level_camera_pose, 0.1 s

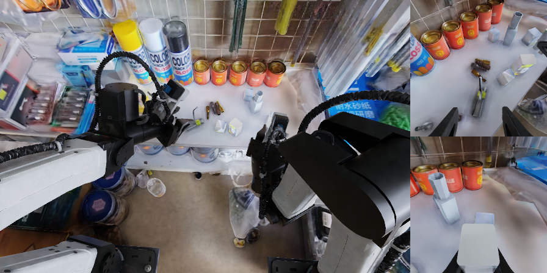R 166 520 289, 27 25 93, 96 1 -28, 30. L -75 458 300, 60 54 60, 68 6 -73, 51. Camera 549, -3 89 46, 100 3 0
R542630322527525593596501472030 L481615325560554560568506427051

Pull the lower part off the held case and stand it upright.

R542632322527525593596501472000 L487617331556552564573505432049
